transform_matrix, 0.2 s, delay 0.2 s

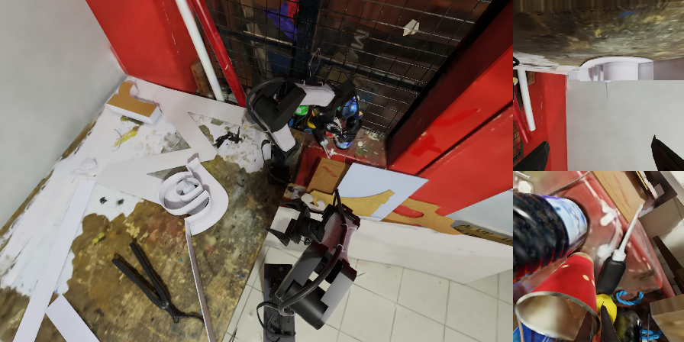R -185 -388 48, -20 -18 -96, 81 52 -26, 6. L 21 11 125, 84 -39 -38, 43 90 1, 92. Camera 78 230 895, 1 -44 -90, -100 -3 0
right matrix: -0.548 0.812 -0.199 -0.185 0.835 0.520 -0.178 -0.388 -0.041 -0.264 -0.964 0.048; gripper: 0.006
left matrix: -0.339 0.427 0.838 0.021 0.169 0.904 -0.393 0.011 -0.926 0.009 -0.378 0.125; gripper: 0.092

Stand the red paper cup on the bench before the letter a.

right matrix: -0.552 0.796 -0.250 -0.166 0.833 0.515 -0.201 -0.368 -0.031 -0.319 -0.947 0.090; gripper: 0.000
left matrix: -0.338 0.428 0.838 0.021 0.170 0.904 -0.393 0.011 -0.926 0.009 -0.379 0.125
